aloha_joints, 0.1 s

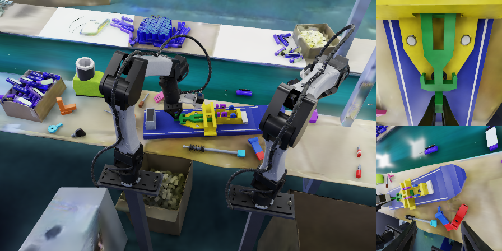R joints -29 81 72 -71 -35 -19, 281 -268 189, 41 43 -81, -2 -88 -48, 64. L joints -17 94 60 -53 6 60, 272 118 53, 3 -12 -99, -97 -23 0, 10. Camera -579 -89 970, 66 12 -74, 19 -98 0
[-0.292, 1.636, 1.055, -0.925, 0.113, 1.041, 0.11, -0.509, 1.419, 1.260, -1.234, -0.608, -0.331, 0.68]

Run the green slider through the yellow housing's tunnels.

[-0.317, 1.650, 1.071, -0.926, 0.114, 1.018, 0.00, -0.509, 1.419, 1.260, -1.234, -0.608, -0.331, 0.68]
